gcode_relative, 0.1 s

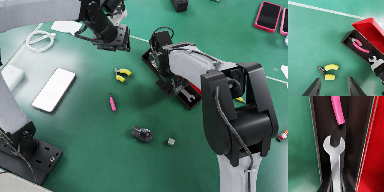R 375 -39 28, 38 -16 -91, 80 -44 41, 16. L 382 173 112, 35 -20 -91, 11 -96 25, 47. Camera -72 -96 696, 47 19 -86, 40 -92 2

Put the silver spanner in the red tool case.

T1 G91 G1 X0.0 Y0.0 Z0.0 A0.0 B0.0 C0.0 S1.6
T2 G91 G1 X0.0 Y0.0 Z0.0 A0.0 B0.0 C0.0 S47.5
